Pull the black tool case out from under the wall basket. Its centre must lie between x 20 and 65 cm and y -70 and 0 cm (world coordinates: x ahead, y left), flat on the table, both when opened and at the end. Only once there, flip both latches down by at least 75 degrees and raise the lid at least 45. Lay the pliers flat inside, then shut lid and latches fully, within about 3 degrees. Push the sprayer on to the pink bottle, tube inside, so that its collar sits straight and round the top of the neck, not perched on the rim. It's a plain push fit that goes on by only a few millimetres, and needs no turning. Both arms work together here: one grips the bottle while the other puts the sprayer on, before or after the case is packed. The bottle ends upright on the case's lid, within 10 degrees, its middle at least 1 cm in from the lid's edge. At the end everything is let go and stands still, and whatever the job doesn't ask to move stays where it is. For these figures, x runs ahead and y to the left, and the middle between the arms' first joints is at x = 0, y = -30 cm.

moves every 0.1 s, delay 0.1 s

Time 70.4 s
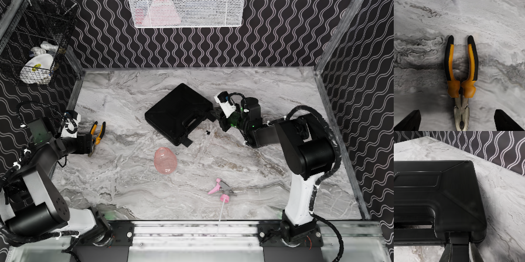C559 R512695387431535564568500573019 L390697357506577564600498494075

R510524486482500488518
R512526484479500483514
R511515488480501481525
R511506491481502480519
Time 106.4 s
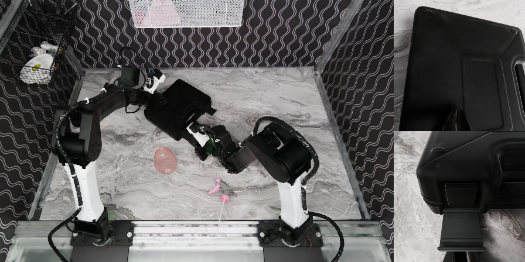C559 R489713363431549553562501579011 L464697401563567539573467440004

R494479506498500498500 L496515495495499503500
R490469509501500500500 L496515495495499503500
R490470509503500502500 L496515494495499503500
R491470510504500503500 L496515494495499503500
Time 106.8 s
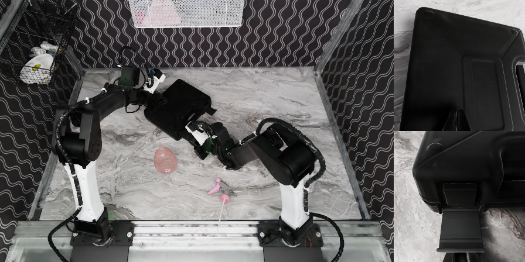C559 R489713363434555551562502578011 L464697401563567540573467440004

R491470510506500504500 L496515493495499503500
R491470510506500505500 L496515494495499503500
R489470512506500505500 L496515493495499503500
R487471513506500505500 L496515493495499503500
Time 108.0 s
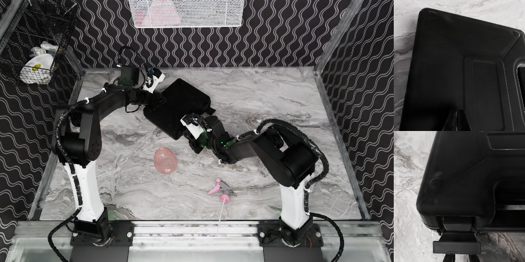C559 R484708367433553552563501578011 L464697402562567541573469440004

R492492507503499502500 L499515490494500502500
R493491507503499503500 L499514491495500502500
R493491507504499503500 L499514491495500502500
R493491506504499503500 L499514490494500502500
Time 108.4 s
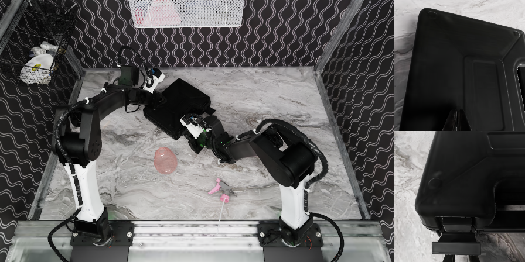C559 R484708367434553552563501578011 L463697402562567541574469440004

R494491505504499503500 L499514490494501502500
R495491505503499503500 L500514490494501502500
R495490504503499503500 L500514490494501502500
R496491504503500503500 L500514489494501501500
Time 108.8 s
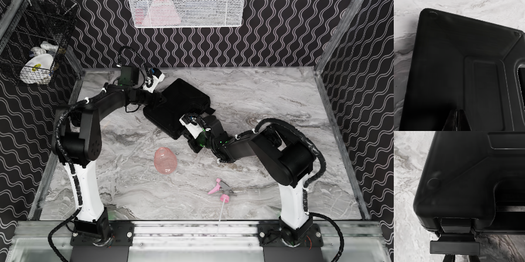C559 R483708368433553552563501578011 L463697402562567542574469440004

R497491503503500502500 L500514489494501501500
R497492503503500502500 L500514489494501501500
R498494502 L501514489494501501500
R500497500 L501514489494501501500
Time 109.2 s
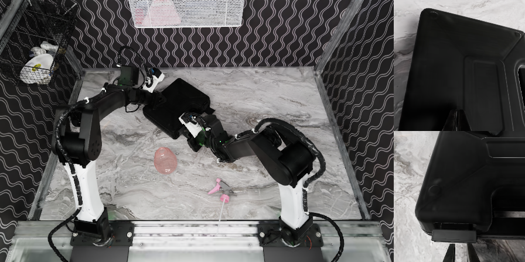C559 R482706369432549554562500578011 L463697403562567542574470440004

R502502498 L501514488494501501500
R503505497 L501514488493501501500
R503506496498500498500 L500514488493501501500
R503506496498500498500 L500514488493501501500
R505504495498502498500 L501514488493501502500
R508503493498503498500 L501514488493501502500
R514501488498503498500 L501514488493501501500
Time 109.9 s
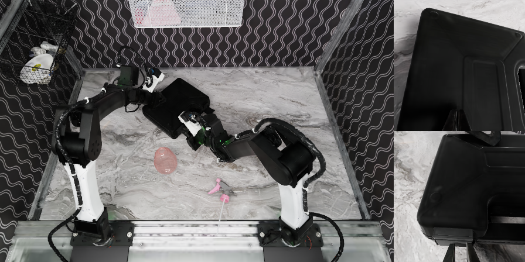C559 R482705369432548555563500578011 L463697403561567542574470440004

R520499483498503498500 L500514488493501501500
R531503488497501498500 L500514488493501501500
R539510495495500496500 L501514488493501501500
R546518506493500495500 L501514488493501501500
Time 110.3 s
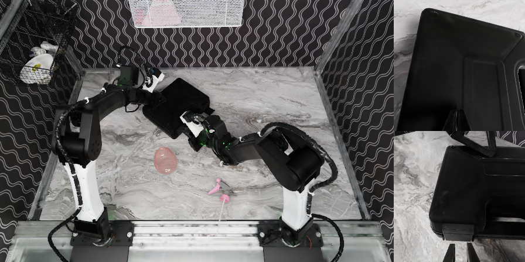C559 R485699368430543557562499578011 L463697403561567542574470440004

R550522513493500494500 L501514488493501501500
R545524510492499494500 L501514488493501501500
R542525508491498494500 L501514488493501501500
R540526508491497495500 L501514488493501501500
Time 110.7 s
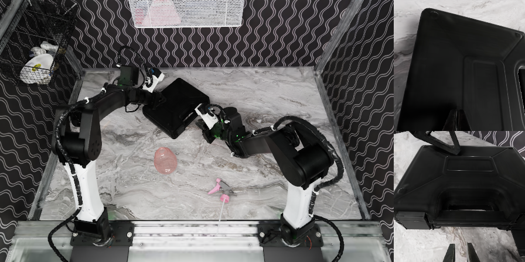C559 R499699376432543559565498576011 L463697403561567542574470440004

R538526509490497495500 L500514488493501501500
R527526502490497495500 L500514488493501501500
R521530498489498495500 L501514488493501501500
R519534496488499495500 L501514488493501501500
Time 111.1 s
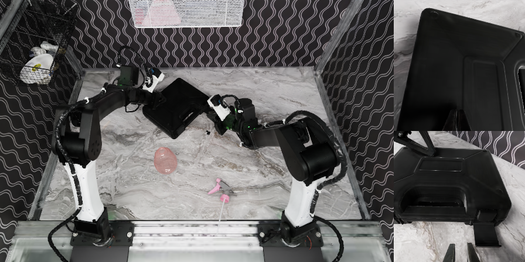C559 R508697383432541560565495576011 L463697403561567542574470440004

R521535497487500496500 L501514488493501501500
R523534499487502496500 L501514488493501501500
R521532498488502496500 L501514488493501501500
R517532495488501496500 L501514488493501501500
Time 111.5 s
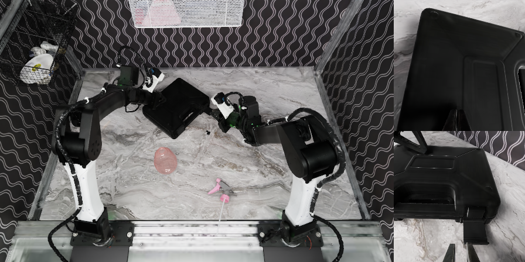C559 R511697386432541561565495576011 L463697403561567542574470440004

R515532494488501496500 L501514488493501501500
R515532494487501496500 L501514488493501501500
R515532494487501497500 L501514488493501501500
R516533494487502497500 L500514488493501501500
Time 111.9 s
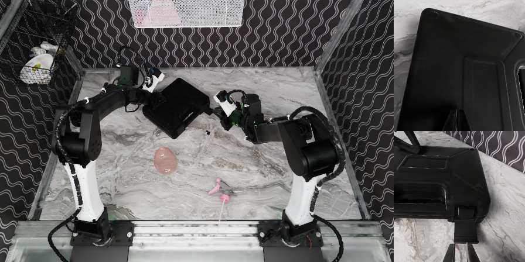C559 R513697388433541561566495575011 L463697403561567542574470440004

R514534492487501497500 L501514488493501501500
R511533489487501496500 L501514488493501501500
R509532488488501496500 L501514488493501501500
R508531488488501497500 L501514488493501501500
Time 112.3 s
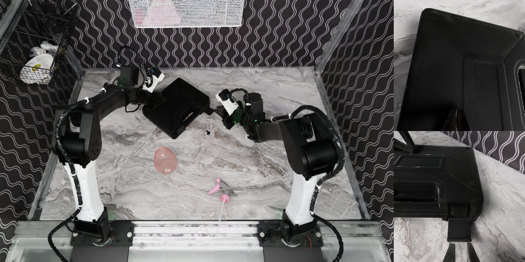C559 R515697389433541562566495575011 L463697403561567542574470440004

R508531488488501497500 L500514488493501501500
R508531488488501497500 L501514488493501502500
R508530488488501497500 L501514488493501501500
R507525489490500497500 L501514488493501501500
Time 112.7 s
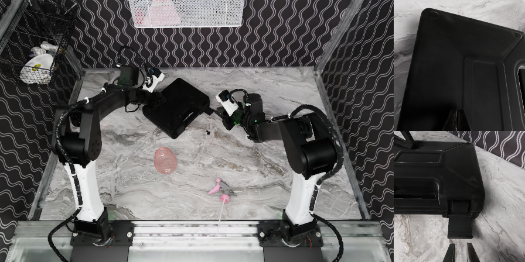C559 R515700389434544561566497575011 L463697403561567542574470440004

R505517491493500498500 L500514488493501501500
R502510493496500499500 L501514488493501501500
R500505496 L501514488493501501500
L501514488493501501500
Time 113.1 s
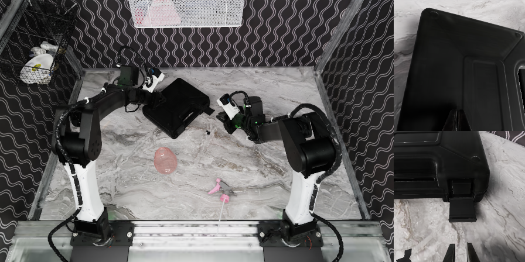C559 R517705386435550558567501574011 L463697403561567542574470440004

L501514488493501501500
R499498501 L501514488493501501500
R499498501 L501514488493501501500
R499498501 L500514488493501501500
R499498501 L501514488493501501500
R499498501 L501514488493501501500
R499498501 L501514488493501501500
R500498501 L500514488493501501500
R500498501 L501514488493501501500
R500498501 L501514488493501501500
L501514488493501502500
L500514488493501501500
L500514488493501501500
L501514488493501501500
R499501503501500501500 L501514488493501501500
R499503506503500501500 L501514488493501501500
R498518506501500500500 L501514488493501501500
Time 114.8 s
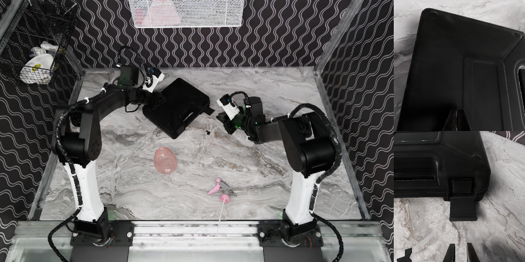C559 R517706387435549558567501575011 L463697403561567542574470440004

R498531506499500500500 L501514488493501501500
R498524505 L501514488493501501500
R499510505 L500514488493501501500
R497501507500501499500 L501514488493501501500
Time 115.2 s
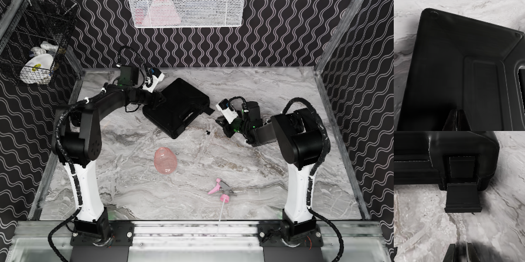C559 R517713387434549557566501575011 L463697403561567542574470440004

R495502509 L501514488493501501500
R487502516 L501514488493501501500
R480502520500501499500 L500514488493501501500
R483503515 L501514488493501501500
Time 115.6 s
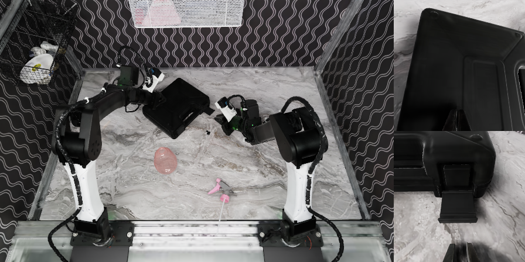C559 R514713391434548558566500575011 L463697403561567542574470440004

R491503508 L501514488493501501500
R499502502496502499500 L501514488493501501500
R500499501495503498500 L500514488493501501500
R499492502495502498500 L501514488493501501500
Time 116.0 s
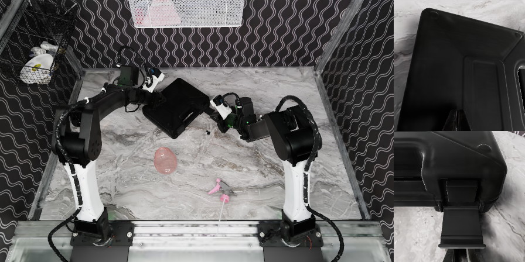C559 R511713393434549557566500576011 L463697403561567542574470440004

R498484503496502499500 L501514488493501502500
R494476506498502499500 L501514488493501502500
R491467510501502500500 L501514488493501501500
R491468510503502500500 L500514488493501501500
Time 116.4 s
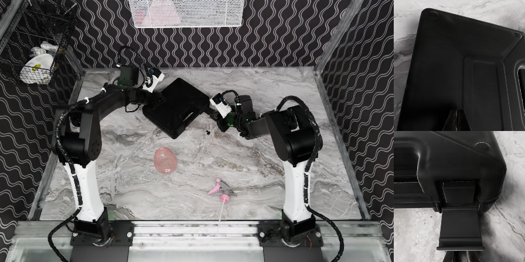C559 R511713393435553555566503575011 L463697403561567542574470440004

R491468510504501501500 L500514488493501501500
R491468510506501502500 L501514488493501501500
R491468510507501503500 L501514488493501501500
R490468512507501503500 L501514488493501501500
